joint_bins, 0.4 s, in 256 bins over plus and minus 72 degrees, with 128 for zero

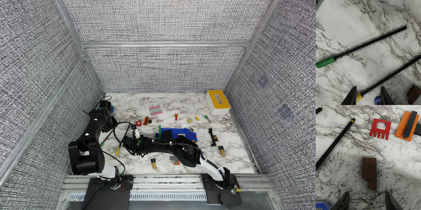R joints 73 141 112 -33 37 49, 267 204 46, 69 17 -70, 24 -97 0, 47. L joints 9 86 67 -58 -8 -31, 299 374 129, 19 16 -97, 64 -76 0, 30. Camera -138 52 897, 64 0 -77, 0 -100 -1

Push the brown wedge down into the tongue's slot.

123 137 135 133 126 124 125 128 128 128 129 128 128 82
